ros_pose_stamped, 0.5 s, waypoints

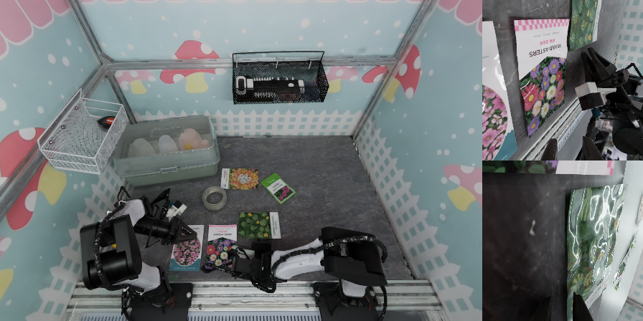R 168 -28 17, 75 0 -66, 66 0 75, 17. L 168 215 99, -2 -85 -52, 5 -52 85, 20. Camera -119 43 881, 63 0 -78, 0 -100 0
right_pose: {position: {x: 0.1680, y: -0.0285, z: 0.0172}, orientation: {x: 0.645, y: 0.643, z: 0.293, w: 0.289}}
right_gripper: {position: 0.0166}
left_pose: {position: {x: 0.1681, y: 0.2147, z: 0.0987}, orientation: {x: 0.871, y: 0.017, z: -0.024, w: 0.490}}
left_gripper: {position: 0.0197}

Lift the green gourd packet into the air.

right_pose: {position: {x: 0.1862, y: -0.0339, z: 0.0114}, orientation: {x: 0.642, y: 0.650, z: 0.285, w: 0.291}}
right_gripper: {position: 0.0157}
left_pose: {position: {x: 0.1682, y: 0.2147, z: 0.0987}, orientation: {x: 0.871, y: 0.017, z: -0.024, w: 0.490}}
left_gripper: {position: 0.0202}
